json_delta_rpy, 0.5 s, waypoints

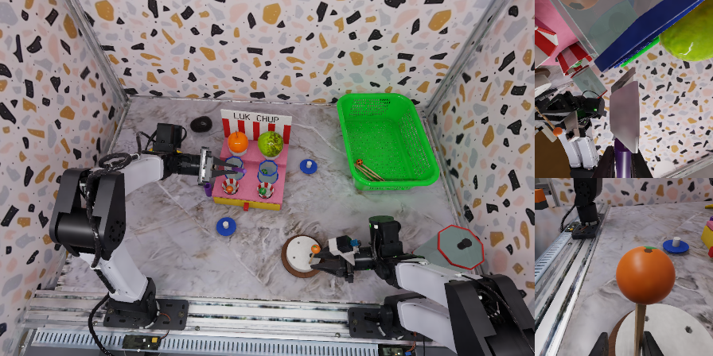R 130 -114 75, -3 97 -23, 100 2 -6, 25. L 351 113 149, 8 -97 -22, 82 -6 57, 12. Camera -102 14 843, 53 0 -85, 4 -100 2

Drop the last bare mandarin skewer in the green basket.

{"right": {"position": {"x": 8.6, "y": 3.6, "z": -0.4}, "rotation": {"roll": -1.0, "pitch": -1.1, "yaw": -1.9}, "grip": 0.27}, "left": {"position": {"x": -0.1, "y": 0.0, "z": -0.2}, "rotation": {"roll": 0.1, "pitch": -0.4, "yaw": 0.0}, "grip": 0.05}}
